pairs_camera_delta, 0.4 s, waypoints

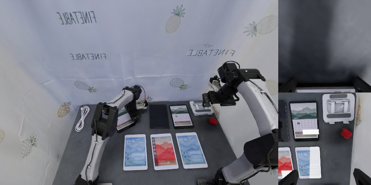R 385 62 688, 3 49 87, 100 -4 -1, 91. L -42 165 931, 3 67 74, 46 64 -61, 91. Camera 812, -3 -67 -74

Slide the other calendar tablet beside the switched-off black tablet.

R: grip=+1 | L: position x=-26 y=+15 z=-14 rotation rx=+0.4 ry=+5.2 rz=+6.4 grip=+1
